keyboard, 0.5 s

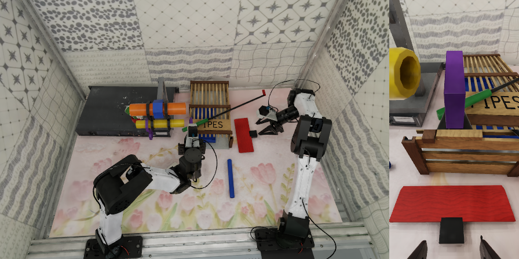R 279 875 604, -75 66 -4, -3 2 100, 57. L -30 766 517, -6 5 100, 100 7 6, 10. Camera 928, -2 82 57, 100 2 0

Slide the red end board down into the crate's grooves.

R> a1 f1 s1 x1 L> x10
